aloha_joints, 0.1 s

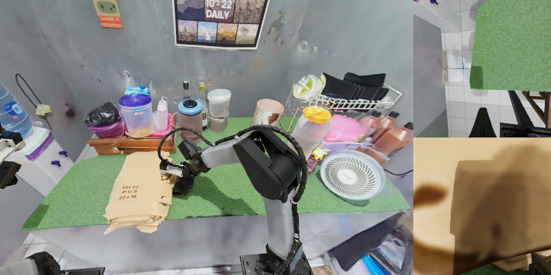R joints 38 115 67 -17 -21 -37, 312 4 14, 10 53 -84, 98 -19 0, 88. L joints 32 67 69 -71 3 35, 214 437 215, 34 16 -93, -2 -98 -18, 0. Camera -83 -65 637, 73 -8 -67, -8 -100 4
[0.566, 1.167, 1.213, -1.233, 0.048, 0.611, 0.00, 0.658, 2.000, 1.169, -0.295, -0.361, -0.640, 0.95]

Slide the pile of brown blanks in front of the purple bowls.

[0.566, 1.167, 1.213, -1.233, 0.048, 0.611, 0.00, 0.728, 2.065, 1.270, -0.289, -0.338, -0.558, 0.95]
